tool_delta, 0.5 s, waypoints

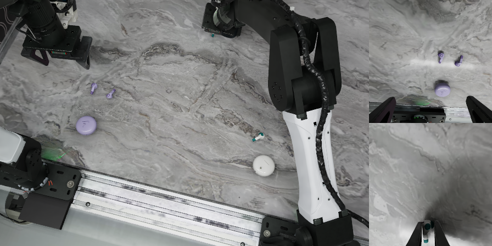R 82 705 605, -13 88 45, 97 21 -12, 15. L -268 593 414, -1 100 -1, 99 1 -12, 89. Camera 723, -1 91 41, 100 1 0

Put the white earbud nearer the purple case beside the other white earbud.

R472519433494493509493 L500500500500500500501
